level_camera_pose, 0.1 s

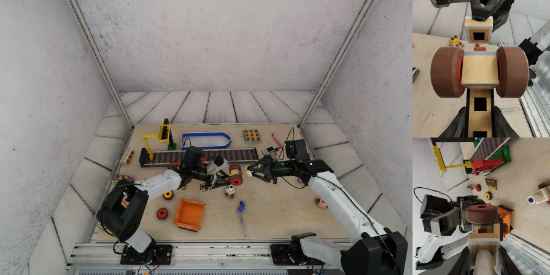R 175 637 377, -85 48 22, 44 87 -20, 30. L 82 701 369, 95 31 -11, -5 -19 -98, 31. Camera 880, -1 75 66, 100 1 0
R544659344415548522544587480030 L521675342595531489495481402031

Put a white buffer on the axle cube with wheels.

R543659344414547520544588481000 L521675342595531489495480402000
